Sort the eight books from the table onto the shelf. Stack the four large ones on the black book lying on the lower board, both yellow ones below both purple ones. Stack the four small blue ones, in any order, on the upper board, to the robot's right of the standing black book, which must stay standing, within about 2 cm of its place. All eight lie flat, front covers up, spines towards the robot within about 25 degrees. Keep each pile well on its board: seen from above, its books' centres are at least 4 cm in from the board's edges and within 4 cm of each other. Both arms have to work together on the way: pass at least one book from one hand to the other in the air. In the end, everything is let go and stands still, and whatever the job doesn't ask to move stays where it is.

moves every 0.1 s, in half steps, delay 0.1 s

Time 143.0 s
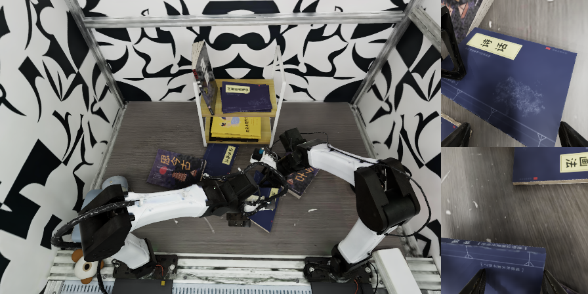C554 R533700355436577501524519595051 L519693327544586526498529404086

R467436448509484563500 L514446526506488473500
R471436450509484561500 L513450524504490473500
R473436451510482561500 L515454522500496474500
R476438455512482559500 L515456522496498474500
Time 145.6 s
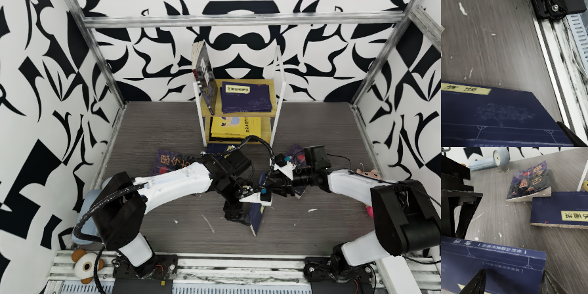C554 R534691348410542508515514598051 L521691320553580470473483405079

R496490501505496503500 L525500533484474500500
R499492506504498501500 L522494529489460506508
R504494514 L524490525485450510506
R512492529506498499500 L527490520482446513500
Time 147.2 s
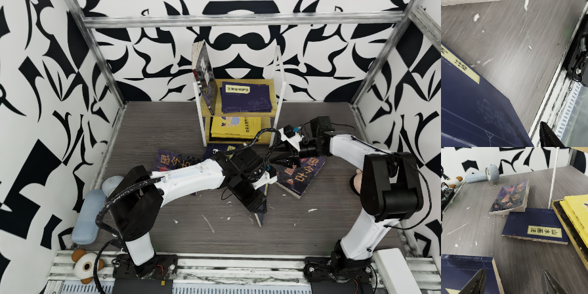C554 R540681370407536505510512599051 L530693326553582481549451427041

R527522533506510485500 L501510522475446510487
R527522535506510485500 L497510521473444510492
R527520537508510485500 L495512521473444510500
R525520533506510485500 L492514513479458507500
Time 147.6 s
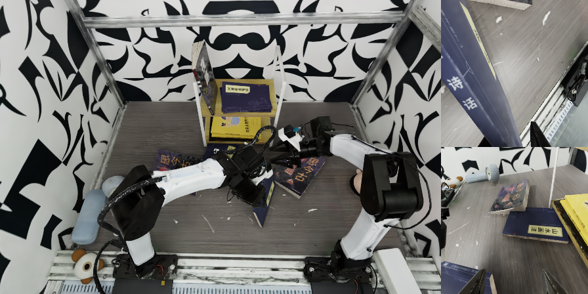C554 R541681371407537506511512599051 L531693329554583485566448446029

R519520524504508487500 L486516512479460507487
R512518514503504490500 L481520511479458509487
R505512509503502494500 L481520507483468508477
R503506506 L482516500489482506483
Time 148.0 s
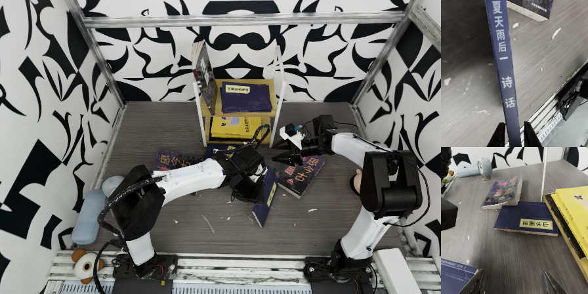C554 R543684374409541509514510598051 L530694331553584489576447464007

L488510498492492501494
L490506497494496501494
L492504497496496499493
L492504497
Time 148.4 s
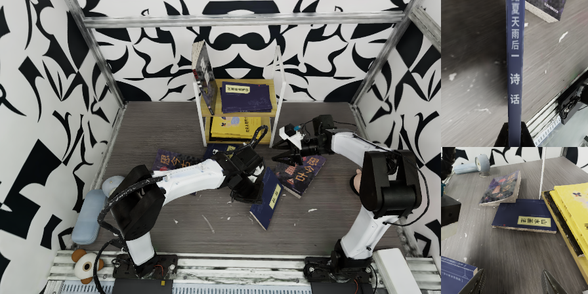C554 R543684374410542510515509598051 L529695331552584489578447466007

L492504497
L492502497
L493500495
L493500495
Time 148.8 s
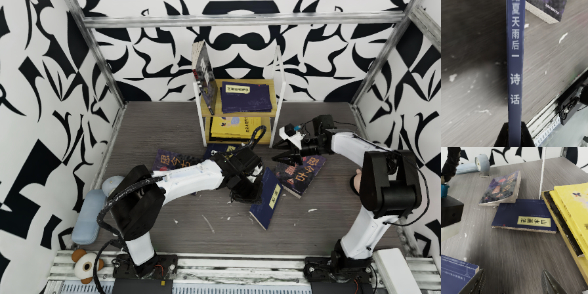C554 R543684374410542510515509598051 L529695331554583489577446467007

L493500495
L494500497
L495500497
L495500497
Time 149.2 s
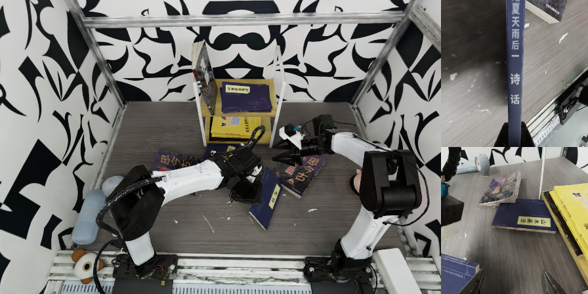C554 R543684374410542510515509598051 L529695331554583489577446468007

L495500497
L495500497
hold
hold
hold
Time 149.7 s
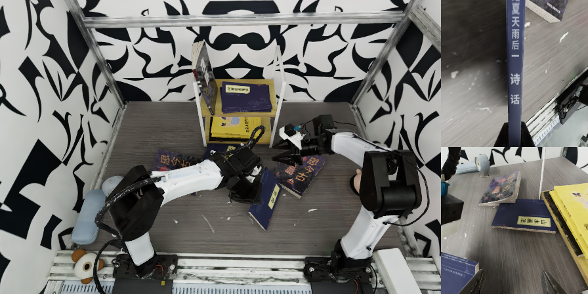C554 R543684374410542510515509598051 L528695331554584489578446468007

hold
R518484496496498501500 L493480493497502505493
R536470495492496499500 L486456488493502509493
R557452514494498499500 L491424495497500506493
R565442531 L499400506502498502493
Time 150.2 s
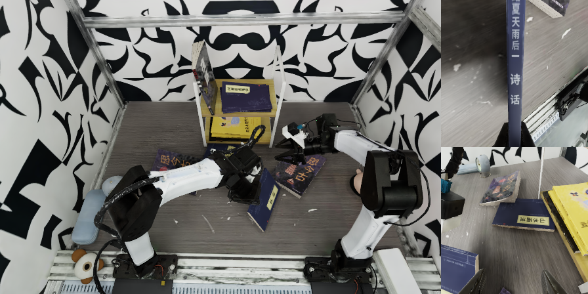C554 R548680376410542511515508598051 L526692329549586485581449470007

R545472522491500495500 L516414528516486496493
R525500507486500490500 L524440545526476496493
R506518487483500490500 L523468547526472498493
R501522490484500488500 L525478547526470498493
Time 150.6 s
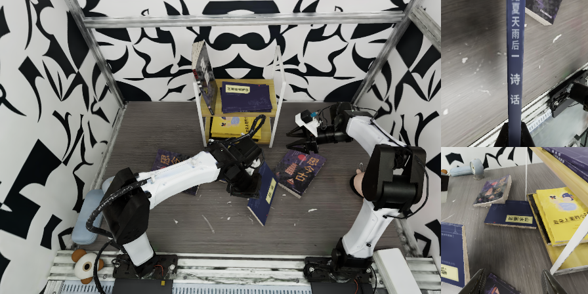C554 R555675380411543512518509598051 L525684332547588494584453475007

R501522496488500486500 L531474546528472496493
R502522498488500486500 L535470548529474492493
R506526499483502480500 L538462555535466489493
R508530499481502476500 L541456561541460488493
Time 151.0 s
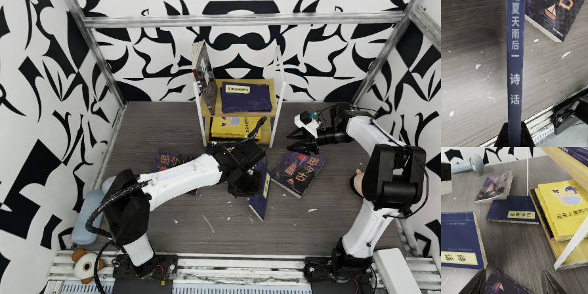C554 R556676380412547512518510598051 L525685335543590506589458482007

R512534498478504473506 L541446563544454484493
R511536494476506471506 L539440565544450482493
R513536494476506469506 L535436566543448476493
R516536496476506469500 L531434566543446474493
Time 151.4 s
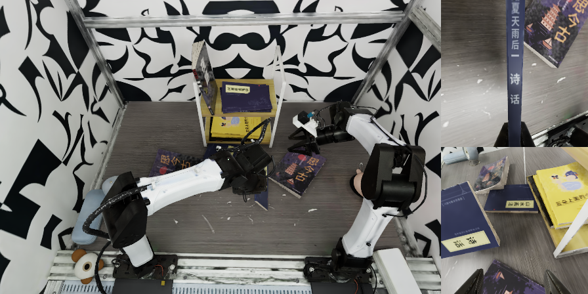C554 R558680380418556510522515596057 L528682340540587527591460494007

R518534498478506469500 L531430562543446472493
R518534496478506469500 L529424561544446468493
R520536497476508469500 L526420559544448466493
R520536501476508469500 L524416559543448462493
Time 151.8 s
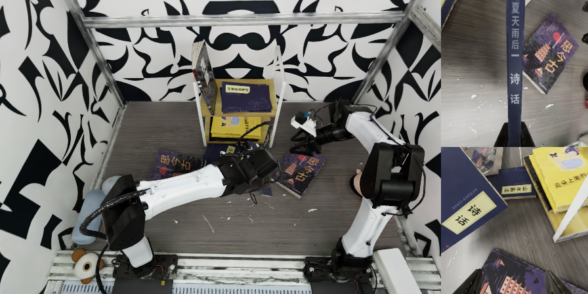C554 R561683380425566509527518594058 L530677346537579548588454508007

R523536503478508469505 L520414560543448460493
R523536503478508469505 L518412558543448458493
R523536505478508469500 L514412555540448456493
R523534509479508469500 L512410555540450454493
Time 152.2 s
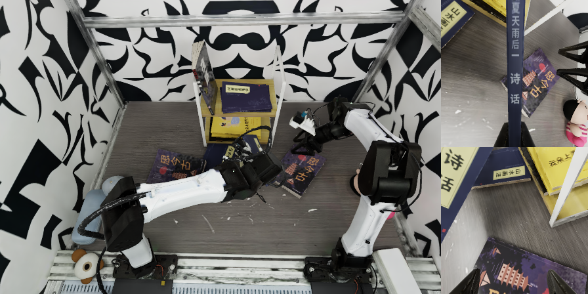C554 R564687383435575507535521591063 L530670352533566568577440520007

R526536511479508469500 L509412553540450452493
R528536510479508469500 L505414552540450452493
R528536512479508467500 L501418548538450450493
R529538516479508467500 L498422547538452450493
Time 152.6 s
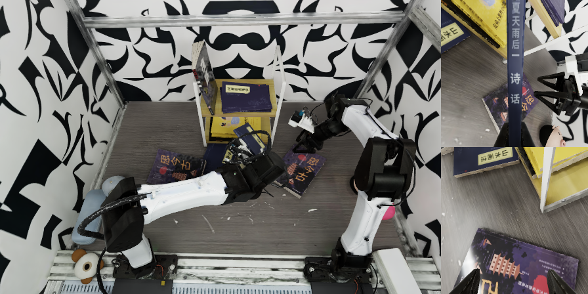C554 R568690386443582506540522589063 L530663357528553580563427526007

R529538516479508467500 L494428543536452451493
R530538514479510467500 L491432540536452451493
R532540514481510466500 L489434534536452451493
R532540514481510466500 L488440530534452453493
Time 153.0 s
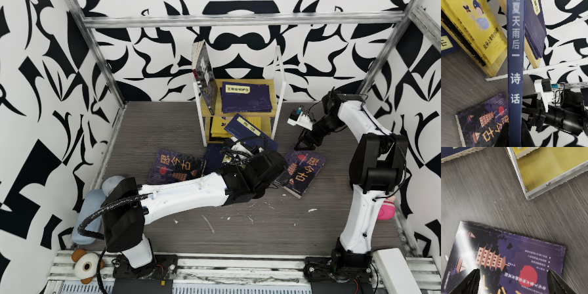C554 R571694391453588503547522586063 L527655362519537591543414526007

R532540516483508468500 L485448524532454453493
R528538514484508470500 L483452521530458455493
R523530507484506474500 L486458514527466462493
R519526503487506476500 L487462510525468464493
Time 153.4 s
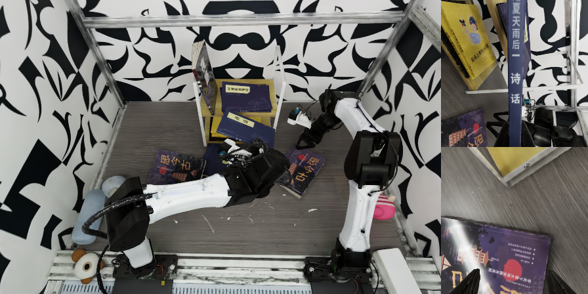C554 R575699395463593501553520583063 L524650365508525596523405523007

R516522502487504480500 L489466508524470466493
R514522500489504479500 L489470506522470467493
R512520498490502483500 L492478503517476473493
R510520497490502485500 L496484501515480478493
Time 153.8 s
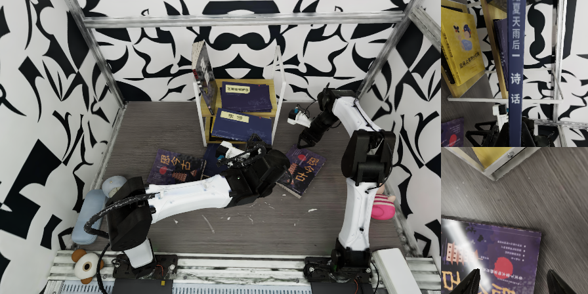C554 R577701396469595500556518581063 L522647366500518598510402518007

R508518501492502485500 L498486500514484482493
R509520505492502485500 L500488500514484482493
R506518503492500485500 L502490498512486484493
R506516499492500487500 L504494497511490488493
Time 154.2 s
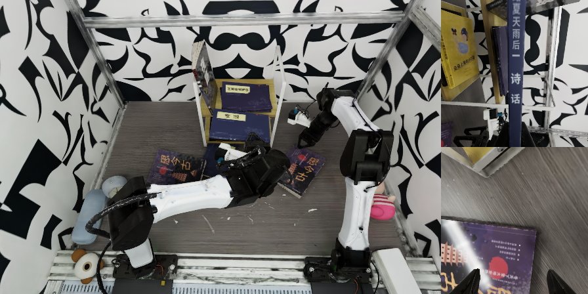C554 R578702398471596500557517580063 L520646366495515599504401515007

R503514494490500489500 L506496497509492491493
R503512492491500491500 L506496497507494493493
R501510492493500491500 L506494499507494493493
R501510492493500491500 L506496499505494495493
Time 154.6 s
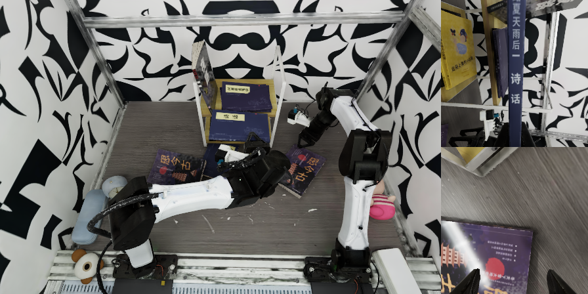C554 R579703398473596500558517580063 L521646366494513599501401513007

R501510492493498493500 L504494499503496495493
R501508494495500495500 L502494500
R501504496 L502490500
L502490502
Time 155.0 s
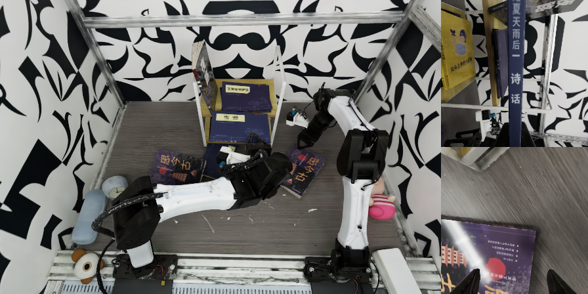C554 R579704397476597497558517580063 L521646366492512599500401512007

L502492502
L502492502
L502496500
hold
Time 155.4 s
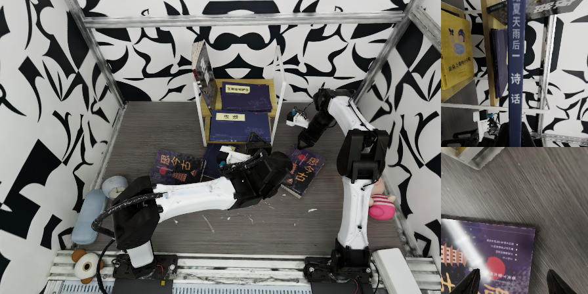C554 R579704397476597497558517579063 L521645366492511599499401511007

hold
hold
hold
L507500519500504502493
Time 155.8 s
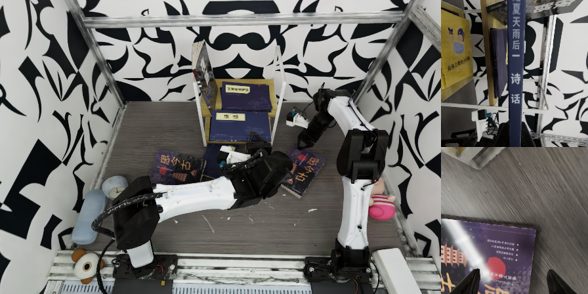C554 R579704397476597496558517579063 L521645366492511599499401511007

R500496502 L511498539500506502493
R500496502 L517500564500506502493
R500496502 L516502587500506502493
R500494502 L512502575500506502493
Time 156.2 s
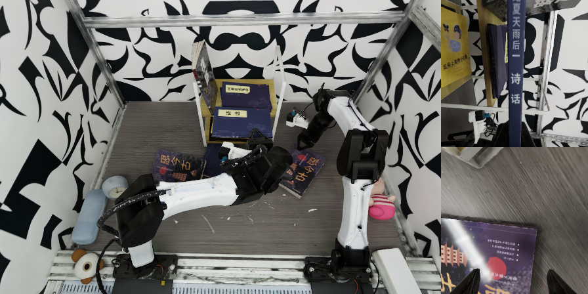C554 R579704397476597496558518579063 L523645373492511599499401511007

R500494502 L514504575500508502493
R501494504 L517504576500508502493
R501494504 L515502567502506500493
R501494504 L512506575
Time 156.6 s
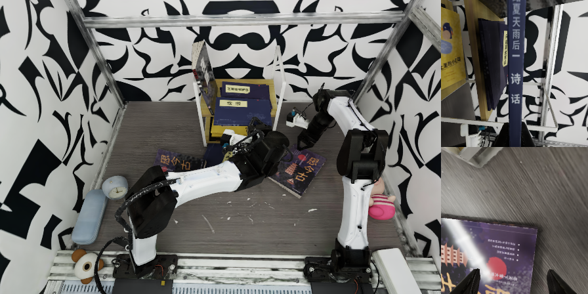C554 R579705397476597496558518579063 L524646385492512599499401512007

R501494504 L513508579500506502493
R501494504 L514504569500506502493
R501494504 L510504573500506502493
R501494504 L509506578500506502493
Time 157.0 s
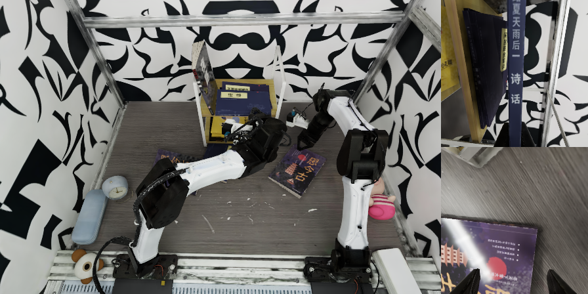C554 R579705397476597496558518579063 L524647395492512599499401512007

R501494504 L511506567500506502493
R500494502 L508516572500506502493
R500496502 L510520569501504504493
R500496502 L510516559
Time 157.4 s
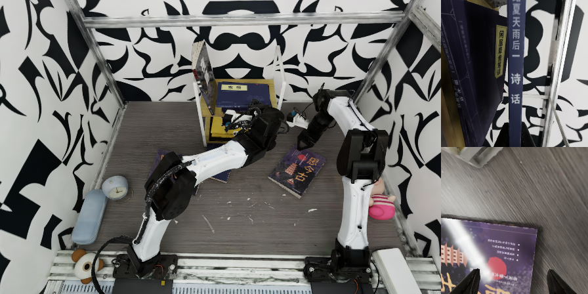C554 R579705397476597496558518579063 L526648406492511599498401511007

R500496502 L510528543
R500496502 L508534527
R500496502 L509532519502504502493
L506526515500504502493
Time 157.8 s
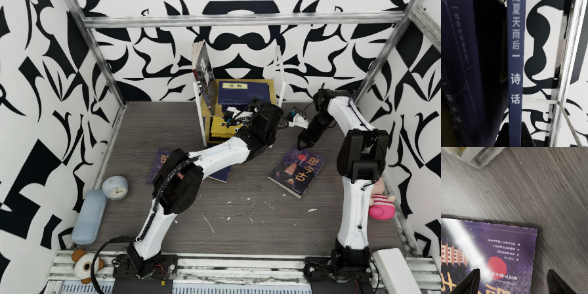C554 R579704397476597496558517579063 L527654411492512599500401512007

L501518510498502502493
L497512508488502504517
L495512507479502507517
L498498512476502503520
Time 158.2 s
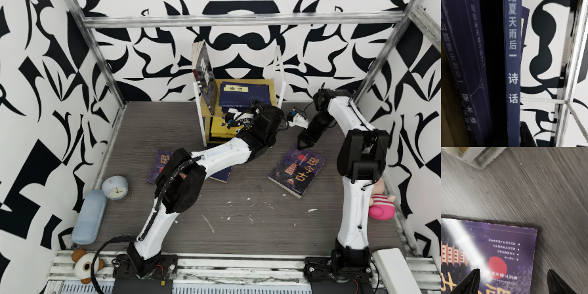C554 R579704397476597496558517579063 L527654412492515598501401515022

L498496516474504500507
L498512512478504501500
L497532508480504505500
L497546505485502508500
